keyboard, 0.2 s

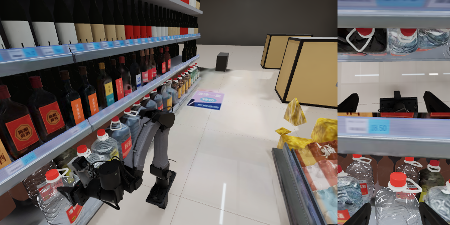R -337 459 431, -96 0 29, 29 -4 96, 69. L -447 392 80, -47 87 19, 36 0 93, 92. Camera 718, 0 43 90, 100 0 0

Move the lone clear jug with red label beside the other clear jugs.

R> a22 f4 w7 e3 x1
